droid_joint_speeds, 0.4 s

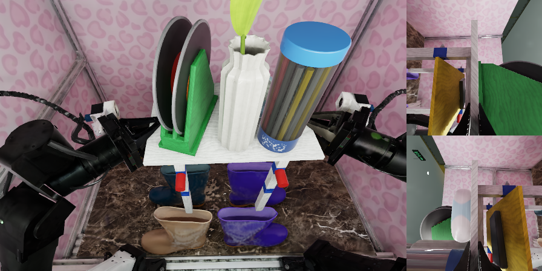R joints 35 61 114 -51 -19 88, 166 -132 591, 59 80 1, 2 0 -100, 8. L joints -25 59 111 -51 26 -89, 164 145 591, 62 -78 1, -2 0 100, 8. Camera -119 55 892, 64 1 -77, -1 -100 -2

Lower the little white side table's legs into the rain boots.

[0.07, 0.00, 0.00, 0.00, 0.05, 0.00, 1.00, -0.05, 0.00, 0.02, -0.01, -0.03, 0.00, 1.00]
